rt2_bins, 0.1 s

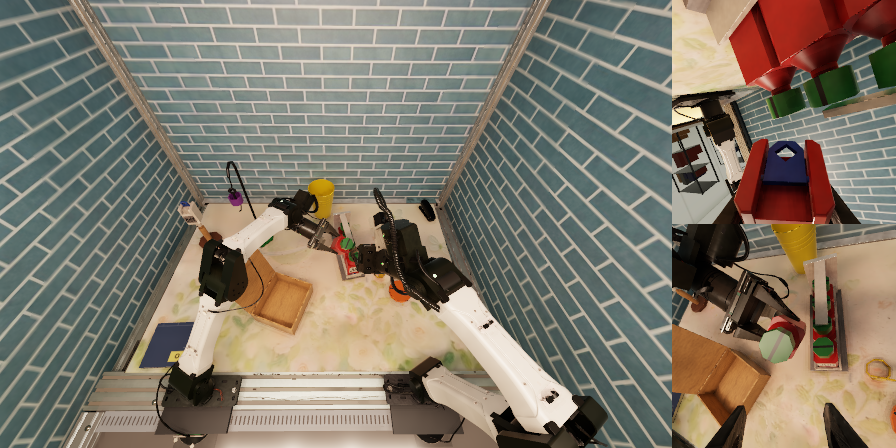R 284 -139 270, 64 42 -64, 24 -90 -36, 57. L 379 -74 171, -34 -88 -34, 82 -45 34, 47. Camera -58 -60 801, 64 -1 -77, -1 -100 1

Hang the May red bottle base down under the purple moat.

0 130 130 131 129 139 118 105 128 128 128 128 128 128 160
